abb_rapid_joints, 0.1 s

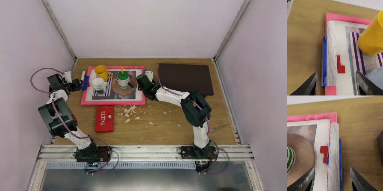R joints 45 114 78 -7 32 34, 431 2 117, 82 7 -57, 1 -99 -12, 35. L joints 30 95 57 -5 33 10, 418 441 123, 80 -17 -58, -2 -97 25, 39. Camera -173 16 950, 51 0 -86, 0 -100 0
T_ROB_R: MoveAbsJ [45.3,113.5,78.1,-6.5,31.8,33.7], vmax, fine, tool0;
T_ROB_R: g_MoveTo 35.4;
T_ROB_L: MoveAbsJ [30.3,95.5,56.9,-5.4,33.0,9.8], vmax, fine, tool0;
T_ROB_L: g_MoveTo 38.6;

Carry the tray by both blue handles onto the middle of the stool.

T_ROB_R: g_MoveTo 35.6;
T_ROB_L: MoveAbsJ [30.8,96.9,55.7,-0.8,31.9,7.6], vmax, fine, tool0;
T_ROB_L: g_MoveTo 38.0;
